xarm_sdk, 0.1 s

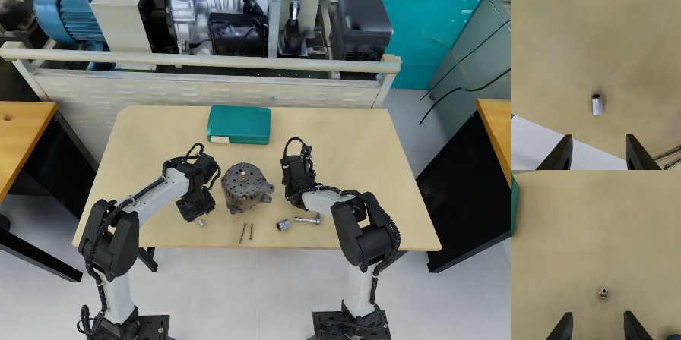R 487 -208 66, 78 -23 -58, -29 -96 -1, 41. L 320 133 65, -1 -1 -100, 50 -86 0, 43. Camera -99 -23 948, 56 -2 -83, -2 -100 1
right.set_servo_cartesian([487.4, -207.7, 66.0, -178.7, -54.4, -18.1])
right.set_gripper_position(373)
left.set_servo_cartesian([319.7, 132.6, 64.6, 179.9, 0.5, 30.1])
left.set_gripper_position(387)

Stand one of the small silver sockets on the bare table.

right.set_servo_cartesian([489.2, -210.4, 66.2, -179.6, -54.5, -19.4])
right.set_gripper_position(382)
left.set_servo_cartesian([319.8, 132.4, 64.6, 179.9, 0.5, 30.1])
left.set_gripper_position(381)
